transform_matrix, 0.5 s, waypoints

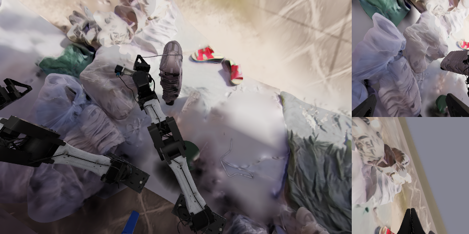R 480 382 348, 78 63 1, 21 -28 94, 2. L 69 584 492, 57 16 -81, 68 -65 35, 95. Camera 88 -26 1034, 29 15 -94, 47 -88 0
right matrix: -0.589 0.210 0.780 0.480 0.729 -0.278 0.625 0.382 0.349 0.937 0.011 0.348; gripper: 0.002
left matrix: 0.469 0.676 0.568 0.069 0.743 -0.650 0.161 0.584 0.478 0.347 -0.807 0.492; gripper: 0.095

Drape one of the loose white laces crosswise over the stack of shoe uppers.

right matrix: -0.586 0.181 0.790 0.481 0.726 -0.315 0.611 0.390 0.359 0.932 0.053 0.324; gripper: 0.000
left matrix: 0.468 0.676 0.569 0.069 0.743 -0.650 0.160 0.584 0.477 0.348 -0.807 0.492
